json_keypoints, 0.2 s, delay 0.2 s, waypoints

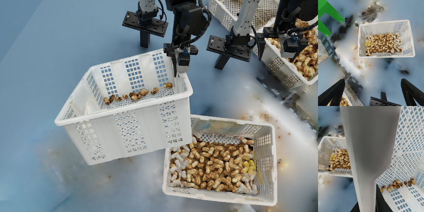R 359 7 511, 71 17 -69, 27 -96 4, 10. L 230 293 556, 61 22 -77, 19 -97 -13, 94. Camera 735 8 1297, -30 -3 -95, -28 96 6
{"right": {"points": [273.9, -13.2, 593.5, 354.9, 21.5, 510.7, 362.9, -7.3, 511.8]}, "left": {"points": [157.5, 266.9, 647.8, 240.7, 237.4, 548.5, 219.6, 348.4, 563.3]}}

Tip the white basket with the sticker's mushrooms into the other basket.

{"right": {"points": [273.4, -3.4, 669.2, 370.0, 41.5, 613.1, 374.7, 22.4, 609.4]}, "left": {"points": [157.8, 268.7, 649.1, 240.7, 237.4, 550.1, 220.4, 348.7, 563.5]}}
